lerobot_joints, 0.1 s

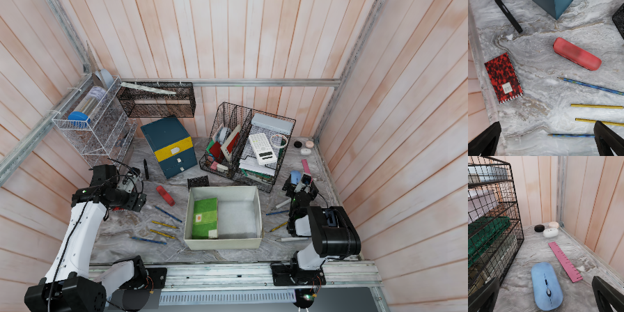R joints -2 90 11 73 19 4, 357 -371 122, 93 -35 -10, -35 -93 -5, 97. L joints 11 63 59 -60 3 28, 253 345 173, 44 4 -90, -27 -94 -18, 97. Camera -120 -55 886, 63 -1 -77, -2 -100 0
{"right_j1.pos": -1.7, "right_j2.pos": 89.7, "right_j3.pos": 11.2, "right_j4.pos": 72.9, "right_j5.pos": 18.7, "right_j6.pos": 4.4, "right_grip.pos": 100, "left_j1.pos": 10.6, "left_j2.pos": 62.5, "left_j3.pos": 58.9, "left_j4.pos": -59.6, "left_j5.pos": 2.7, "left_j6.pos": 27.7, "left_grip.pos": 100}

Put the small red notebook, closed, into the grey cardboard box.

{"right_j1.pos": -1.7, "right_j2.pos": 89.7, "right_j3.pos": 11.2, "right_j4.pos": 72.9, "right_j5.pos": 18.7, "right_j6.pos": 4.4, "right_grip.pos": 100, "left_j1.pos": 26.3, "left_j2.pos": 69.9, "left_j3.pos": 57.6, "left_j4.pos": -49.9, "left_j5.pos": 11.4, "left_j6.pos": 29.8, "left_grip.pos": 100}
